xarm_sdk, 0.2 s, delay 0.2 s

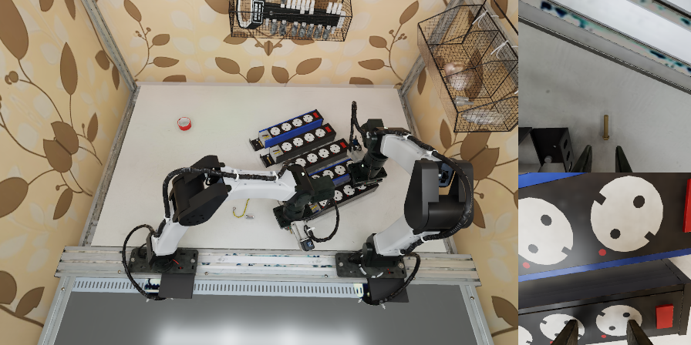R 251 -299 58, -2 0 -100, 24 -97 -1, 40. L 112 -75 43, -9 -4 -100, -37 93 0, 20. Camera -184 17 884, 50 1 -87, 2 -100 0
right.set_servo_cartesian([251.2, -298.5, 58.4, -179.5, 0.9, 14.0])
right.set_gripper_position(359)
left.set_servo_cartesian([111.5, -75.0, 42.7, -180.0, -5.7, -158.1])
left.set_gripper_position(184)

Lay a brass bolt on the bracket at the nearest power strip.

right.set_servo_cartesian([252.0, -298.4, 52.6, -179.5, 1.1, 14.0])
right.set_gripper_position(357)
left.set_servo_cartesian([113.8, -75.3, 42.1, -179.5, -5.1, -157.2])
left.set_gripper_position(189)
